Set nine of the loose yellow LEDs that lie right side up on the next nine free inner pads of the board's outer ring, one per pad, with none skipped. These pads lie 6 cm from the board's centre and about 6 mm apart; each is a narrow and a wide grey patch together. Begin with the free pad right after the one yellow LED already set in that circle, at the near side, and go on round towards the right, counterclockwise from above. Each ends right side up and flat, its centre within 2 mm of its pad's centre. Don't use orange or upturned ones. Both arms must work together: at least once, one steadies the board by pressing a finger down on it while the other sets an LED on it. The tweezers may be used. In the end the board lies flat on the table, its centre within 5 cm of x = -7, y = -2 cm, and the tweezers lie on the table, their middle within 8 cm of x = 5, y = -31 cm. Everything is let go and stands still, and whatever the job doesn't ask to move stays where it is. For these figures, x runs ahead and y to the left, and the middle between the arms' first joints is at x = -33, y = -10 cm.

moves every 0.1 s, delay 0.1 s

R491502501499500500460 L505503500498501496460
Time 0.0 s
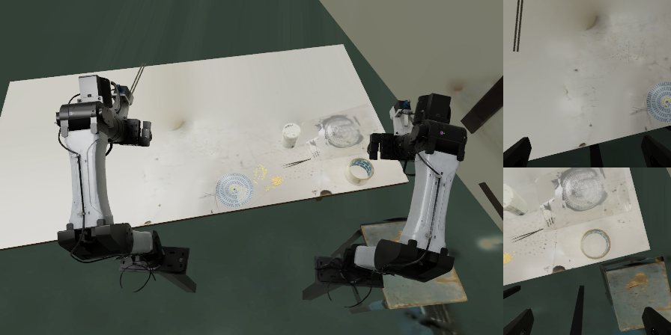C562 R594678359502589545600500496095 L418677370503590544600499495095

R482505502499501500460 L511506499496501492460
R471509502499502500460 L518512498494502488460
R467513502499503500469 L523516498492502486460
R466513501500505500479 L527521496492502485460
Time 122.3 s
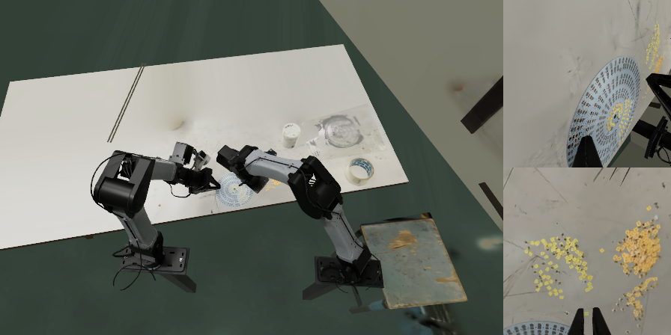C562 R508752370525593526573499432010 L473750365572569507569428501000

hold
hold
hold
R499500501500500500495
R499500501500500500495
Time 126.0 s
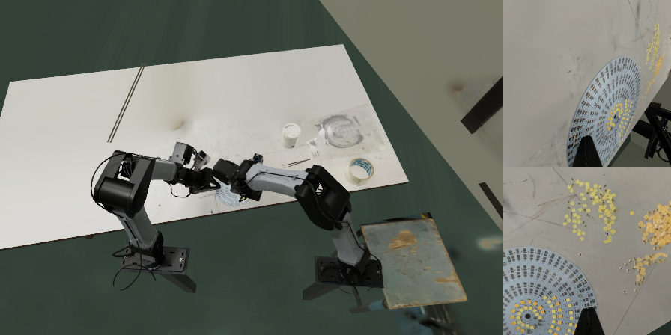C562 R502748361513593535594500465002 L473750365572569507569428501000

R498504493
R498504493
R498502494
R498501497
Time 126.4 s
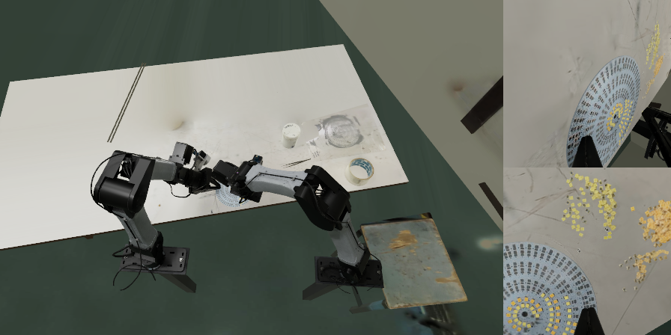C562 R501749359513593534594499466002 L473750365572569507569428501000

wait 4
R500501500
R499503499
R499504499
R499505499
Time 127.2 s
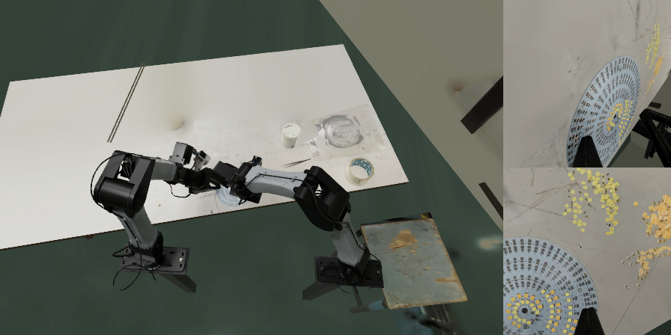C562 R501749359513593534594500466002 L473750365572569507569428501000

R499506499
R499506499
R499505499
R500504499
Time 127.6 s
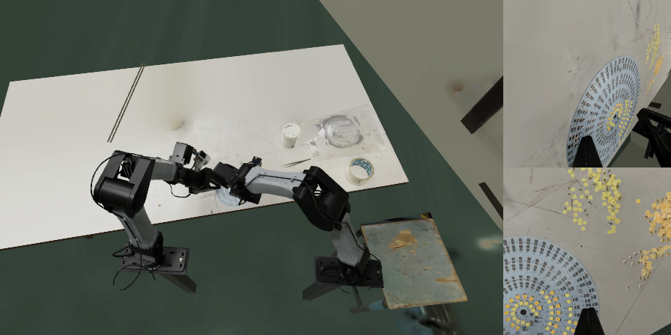C562 R501750359513593534594500466002 L473750365572569507569428501000

R500504499
R500503499
R500502499
hold
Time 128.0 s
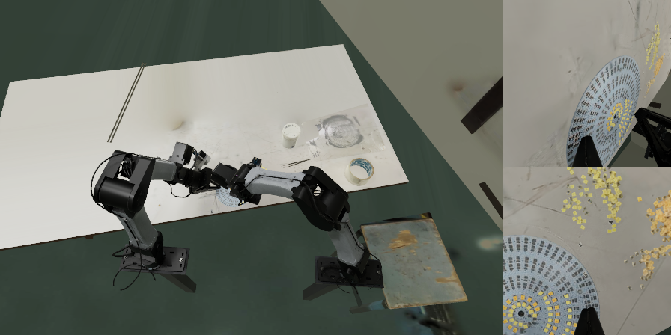C562 R501751358513593534594500466002 L473750365572569507569428501000

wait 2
R500500501500500500523
R500498501500500500523
R497485503503500503514
R494472505505500506500
